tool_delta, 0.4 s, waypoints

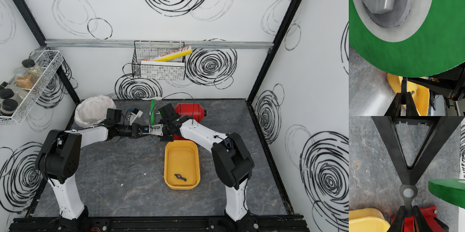R -64 752 523, -43 81 39, -2 -44 90, 13. L -120 745 519, 93 34 13, 36 -83 -43, 8. Camera 883, 1 76 64, 100 -1 0

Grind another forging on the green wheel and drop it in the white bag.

R508518502494505504487 L517501492500505503492
